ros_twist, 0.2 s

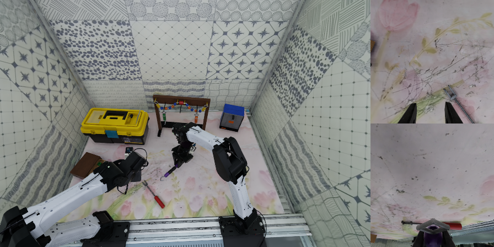R 284 -17 74, -30 31 -90, -71 -70 -1, 16. L 223 200 136, 49 9 -87, 7 -100 -7, 32. Camera -97 -28 876, 64 -4 -77, -4 -100 2

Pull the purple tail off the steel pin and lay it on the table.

right_twist: {linear: {x: 0.000, y: 0.000, z: 0.000}, angular: {x: 0.00, y: 0.00, z: 0.00}}
right_gripper: {position: 0.002}
left_twist: {linear: {x: -0.021, y: -0.102, z: -0.003}, angular: {x: 0.00, y: 0.05, z: -0.67}}
left_gripper: {position: 0.033}
